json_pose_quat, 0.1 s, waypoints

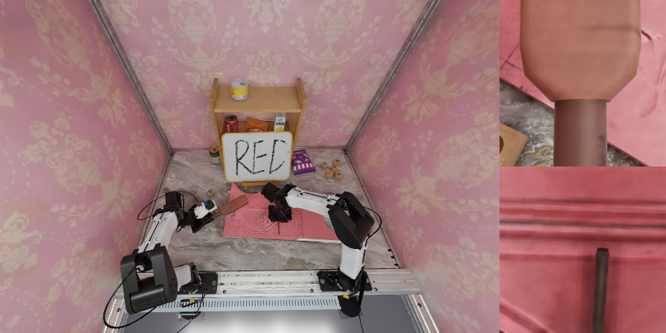R 254 -63 31, 0 2 -100, -7 -100 -2, 33. L 242 245 101, 31 -64 -70, -91 -42 -1, 24. Camera -92 69 894, 62 0 -79, -1 -100 -1
{"right": {"position": [0.254, -0.063, 0.031], "rotation": [0.010, -0.999, 0.034, 0.002], "gripper": 0.033}, "left": {"position": [0.242, 0.245, 0.101], "rotation": [0.203, 0.776, -0.498, 0.329], "gripper": 0.024}}

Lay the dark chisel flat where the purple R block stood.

{"right": {"position": [0.250, -0.071, 0.025], "rotation": [0.001, -0.999, 0.040, -0.001], "gripper": 0.034}, "left": {"position": [0.242, 0.248, 0.101], "rotation": [0.198, 0.782, -0.492, 0.327], "gripper": 0.000}}
